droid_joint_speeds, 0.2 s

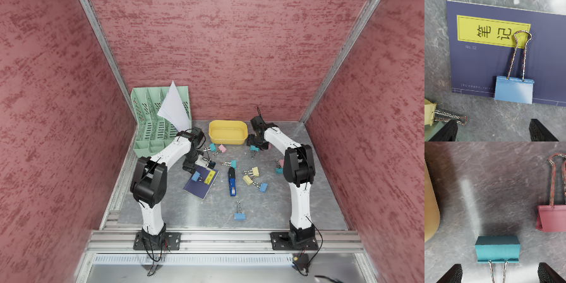R joints 14 129 107 -50 8 27, 498 -204 51, 33 -8 -94, -24 -97 0, 73. L joints -23 108 86 -64 4 88, 330 150 87, 2 -8 -100, -94 35 -5, 71. Camera -118 71 886, 61 -1 -79, 0 -100 1

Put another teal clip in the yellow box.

[-0.01, 0.08, -0.04, 0.14, 0.00, -0.01, 0.21, 0.22, 0.21, 0.38, 0.10, 0.45, -0.34, 0.23]
